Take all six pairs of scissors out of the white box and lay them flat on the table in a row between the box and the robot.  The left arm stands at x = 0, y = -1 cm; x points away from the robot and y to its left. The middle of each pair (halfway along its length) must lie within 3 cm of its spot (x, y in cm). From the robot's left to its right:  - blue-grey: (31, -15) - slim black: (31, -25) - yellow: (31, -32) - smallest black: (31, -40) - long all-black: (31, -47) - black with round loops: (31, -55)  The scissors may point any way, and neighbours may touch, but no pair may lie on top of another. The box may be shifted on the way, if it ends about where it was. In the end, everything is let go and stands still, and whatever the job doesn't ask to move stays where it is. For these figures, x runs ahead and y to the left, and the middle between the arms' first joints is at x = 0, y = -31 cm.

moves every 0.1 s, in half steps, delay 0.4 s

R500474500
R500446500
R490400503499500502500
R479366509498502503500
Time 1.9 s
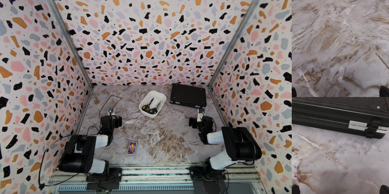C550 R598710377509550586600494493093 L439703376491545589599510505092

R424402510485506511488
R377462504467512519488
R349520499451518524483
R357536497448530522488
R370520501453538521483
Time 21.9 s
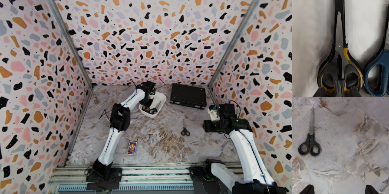C550 R597677342499591542600500502060 L501708405507597524587505451027

L497550490491500506500
L496544492491500506500
L497528493495500504500
L498514496
hold
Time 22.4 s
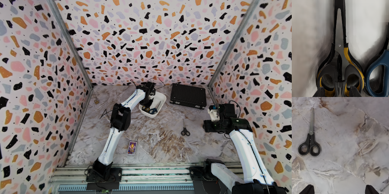C550 R597677342499591542600500502060 L501710405506597522587506451027

hold
hold
L500494500
L502492501
L502492501
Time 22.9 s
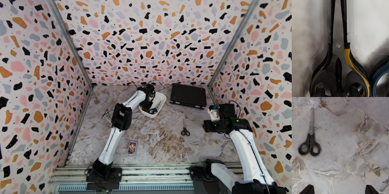C550 R597677342499591542600500502060 L500715404504598519587506451027

L502492501
L502492501
L502492501
L502492501
L500492500
L502492501
L502492501
L500492500
L500492500
L500494500
L500494500500500500474
L500494500500500500474
L500496500500500500483
L502496501500500500483
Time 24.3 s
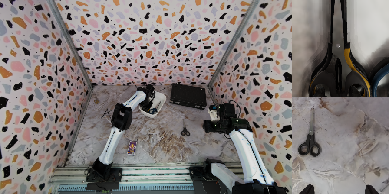C550 R597677342499591542600500502060 L500716404504598519587506451027

L502496501500500500483
L507468497504500498490
L513442495508500496490
L525394488513500492490
L535358485517500490490
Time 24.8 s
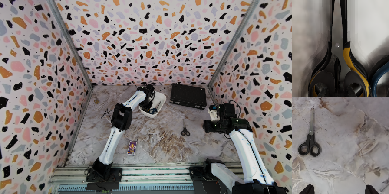C550 R597677342499591542600500502060 L500715403504598519587506451018

L541364473513498492490
L540390457506498495490
L520450458
L502496470491496506490
L490514486491494506490
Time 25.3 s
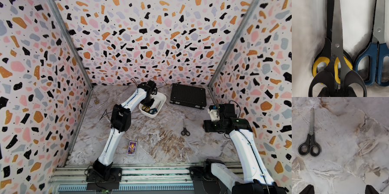C550 R597677342499591542600500502060 L504700402508596525587506450018

L487514501495492504490
L491516506498494503490
L493518507
L495518507
L497516505
